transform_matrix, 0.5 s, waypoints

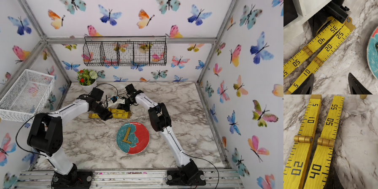R 458 107 14, -5 75 -66, 100 7 -1, 0. L 363 151 88, 25 -32 -91, -76 -65 2, 63. Camera -121 -63 884, 63 -1 -77, -1 -100 0
right matrix: -0.039 0.998 -0.054 0.458 0.655 0.066 0.752 0.107 0.754 -0.006 -0.657 0.014; gripper: 0.000
left matrix: 0.597 -0.763 0.249 0.363 -0.694 -0.646 -0.318 0.151 0.404 0.017 -0.915 0.088; gripper: 0.063

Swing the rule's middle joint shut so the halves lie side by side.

right matrix: -0.018 0.998 -0.053 0.456 0.680 0.051 0.732 0.101 0.733 -0.023 -0.680 0.012
left matrix: 0.596 -0.763 0.251 0.363 -0.693 -0.646 -0.319 0.151 0.405 0.016 -0.914 0.088; gripper: 0.062
